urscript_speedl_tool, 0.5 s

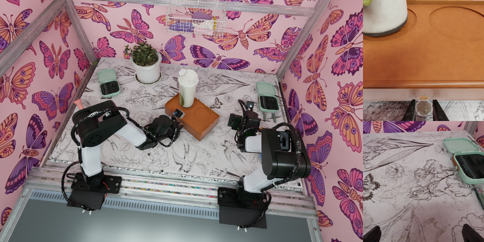R 322 783 516, 23 48 85, 97 -5 -23, 91. L 12 817 483, 60 51 62, 72 0 -69, 19. Camera 851, 2 85 53, 100 -3 0

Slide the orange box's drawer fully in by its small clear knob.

speedl(in_tool([0.000, 0.000, 0.000, 0.00, 0.00, 0.00]), a=5) # right
rq_move(0) # right
speedl(in_tool([0.000, -0.001, 0.001, 0.00, 0.00, 0.01]), a=5) # left
rq_move(125) # left
